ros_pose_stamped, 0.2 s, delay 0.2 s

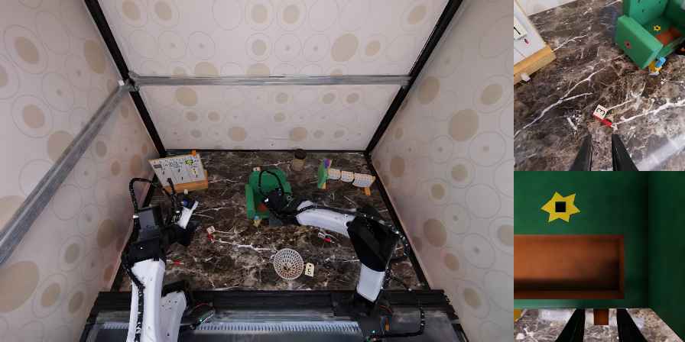R 313 -38 44, 43 3 -90, 8 -100 0, 29. L 223 277 179, 65 -35 -67, -48 -88 -1, 20. Camera -123 63 884, 64 -1 -77, -1 -100 1
right_pose: {position: {x: 0.3125, y: -0.0380, z: 0.0443}, orientation: {x: -0.974, y: -0.041, z: -0.222, w: 0.007}}
right_gripper: {position: 0.0289}
left_pose: {position: {x: 0.2230, y: 0.2772, z: 0.1789}, orientation: {x: 0.885, y: -0.230, z: 0.394, w: 0.095}}
left_gripper: {position: 0.0198}

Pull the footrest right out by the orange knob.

right_pose: {position: {x: 0.3111, y: -0.0373, z: 0.0398}, orientation: {x: -0.976, y: -0.047, z: -0.213, w: 0.009}}
right_gripper: {position: 0.0298}
left_pose: {position: {x: 0.2228, y: 0.2770, z: 0.1787}, orientation: {x: 0.885, y: -0.230, z: 0.394, w: 0.095}}
left_gripper: {position: 0.0204}
